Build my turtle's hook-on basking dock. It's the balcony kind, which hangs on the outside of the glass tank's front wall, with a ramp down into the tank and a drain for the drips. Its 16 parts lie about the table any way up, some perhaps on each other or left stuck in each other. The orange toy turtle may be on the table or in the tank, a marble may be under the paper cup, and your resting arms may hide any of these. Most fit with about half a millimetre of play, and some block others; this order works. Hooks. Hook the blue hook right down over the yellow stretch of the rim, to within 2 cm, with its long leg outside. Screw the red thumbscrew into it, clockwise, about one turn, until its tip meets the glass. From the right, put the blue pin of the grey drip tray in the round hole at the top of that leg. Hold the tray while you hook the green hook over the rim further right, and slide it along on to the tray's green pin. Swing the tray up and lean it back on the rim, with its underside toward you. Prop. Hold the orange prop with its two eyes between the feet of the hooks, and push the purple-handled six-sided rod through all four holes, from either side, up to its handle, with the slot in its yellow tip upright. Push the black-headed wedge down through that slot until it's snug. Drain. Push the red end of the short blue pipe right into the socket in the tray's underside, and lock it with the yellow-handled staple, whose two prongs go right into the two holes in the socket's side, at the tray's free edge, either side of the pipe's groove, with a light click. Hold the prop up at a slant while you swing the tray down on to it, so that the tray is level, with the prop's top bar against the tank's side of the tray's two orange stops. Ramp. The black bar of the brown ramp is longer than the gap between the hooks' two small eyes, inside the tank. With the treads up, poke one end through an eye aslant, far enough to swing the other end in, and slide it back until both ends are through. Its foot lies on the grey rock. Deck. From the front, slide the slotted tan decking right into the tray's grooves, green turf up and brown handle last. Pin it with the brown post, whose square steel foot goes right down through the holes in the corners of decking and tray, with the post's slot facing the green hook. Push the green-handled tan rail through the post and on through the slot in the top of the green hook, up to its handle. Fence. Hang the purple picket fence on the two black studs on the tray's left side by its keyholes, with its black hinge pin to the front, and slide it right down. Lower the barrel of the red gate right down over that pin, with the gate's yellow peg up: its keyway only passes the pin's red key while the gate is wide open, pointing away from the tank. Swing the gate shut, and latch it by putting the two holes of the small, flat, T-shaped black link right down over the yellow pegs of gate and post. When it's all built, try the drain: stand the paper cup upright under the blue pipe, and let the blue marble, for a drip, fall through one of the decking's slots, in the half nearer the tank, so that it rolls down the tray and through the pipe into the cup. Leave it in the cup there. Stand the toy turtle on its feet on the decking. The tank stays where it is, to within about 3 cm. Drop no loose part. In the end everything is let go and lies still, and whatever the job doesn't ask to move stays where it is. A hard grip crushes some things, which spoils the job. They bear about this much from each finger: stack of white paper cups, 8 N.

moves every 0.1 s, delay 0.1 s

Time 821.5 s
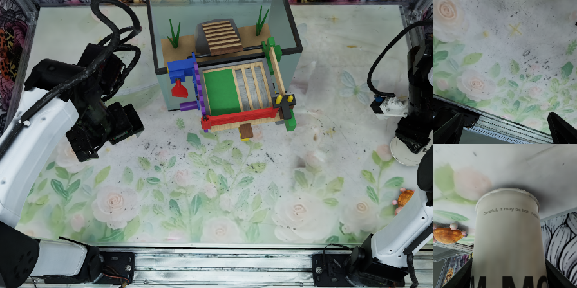C571 R617694314538586466565501576070 L442675306502600496588500548093

R500498500
hold
hold
hold
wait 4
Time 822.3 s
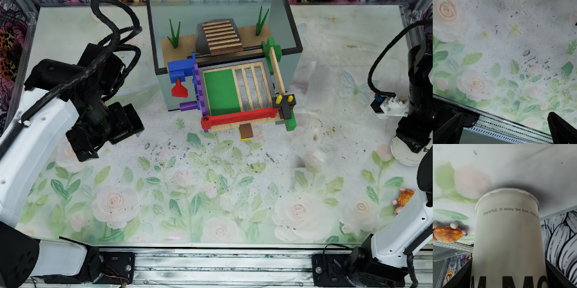C571 R617693314538587467565501576070 L442675306502600496588500548093

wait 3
R497494500501500500500
R495487499
R480486497506500496500
R468487494510500494500
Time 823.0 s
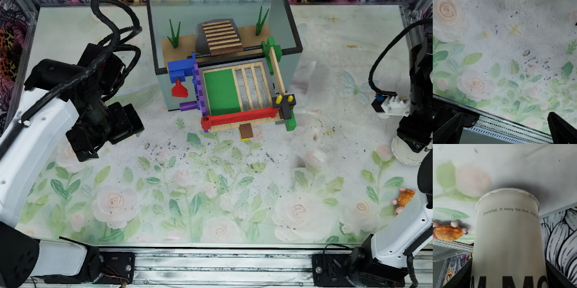C571 R617691313538587469565499576070 L442675306502600496588500548093

R459492493512500492500
R458496492515501493500
R462500492517504493500
R465501490518505494500
